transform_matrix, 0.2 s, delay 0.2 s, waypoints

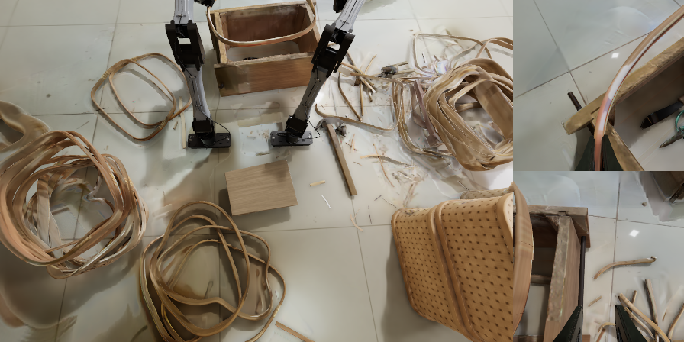R 470 -384 293, 65 5 -75, 13 -99 4, 31. L 546 150 268, 61 -31 -73, -47 -88 -2, 8. Camera -414 5 898, 28 -3 -96, -4 -100 2
right matrix: 0.746 0.129 0.654 0.470 0.126 -0.991 0.052 -0.384 0.654 0.044 -0.755 0.293; gripper: 0.031
left matrix: 0.642 -0.468 0.607 0.546 -0.354 -0.884 -0.306 0.150 0.680 -0.018 -0.733 0.268; gripper: 0.008

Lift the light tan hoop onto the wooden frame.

right matrix: 0.747 0.127 0.652 0.469 0.124 -0.991 0.051 -0.385 0.653 0.042 -0.756 0.294; gripper: 0.030
left matrix: 0.632 -0.490 0.600 0.545 -0.358 -0.871 -0.335 0.146 0.687 -0.003 -0.727 0.269; gripper: 0.000
